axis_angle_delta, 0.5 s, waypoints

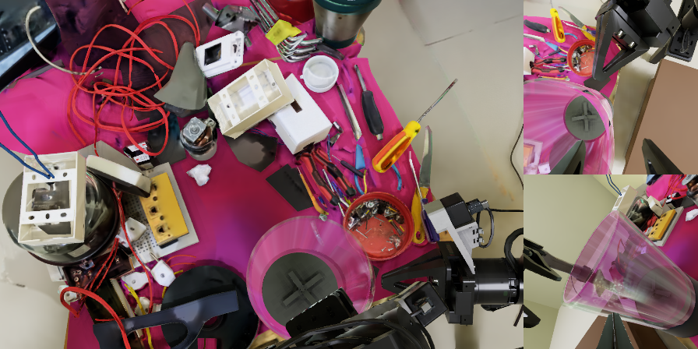R 176 -131 209, 23 96 -17, 55 -27 -79, 0. L 129 -60 269, 20 -45 -87, -94 -35 -4, 54. Camera 142 48 863, 31 -7 -95, -21 -98 0

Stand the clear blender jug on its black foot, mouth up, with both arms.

right position: -0.2 -0.2 -0.6; rotation: -0.84 0.34 0.41 1.0
left position: 0.0 0.3 -1.1; rotation: 0.94 0.11 -0.31 2.5; gripper: 5.5
